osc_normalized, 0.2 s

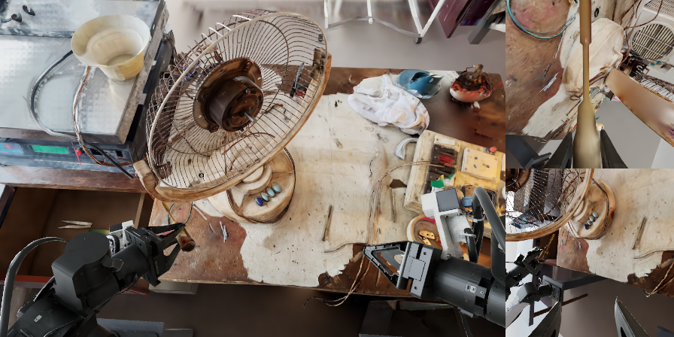R 166 -172 471, 44 62 -65, 6 -74 -67, 48. L 210 170 357, 66 -58 -48, 61 5 79, 24. Camera 58 3 960, 44 5 -89, 5 -100 -3

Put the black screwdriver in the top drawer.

[0.059, -0.234, 0.007, -0.405, 0.020, 0.007, -0.08, 0.132, 0.313, -0.142, 0.123, 0.112, 0.245, 1.00]
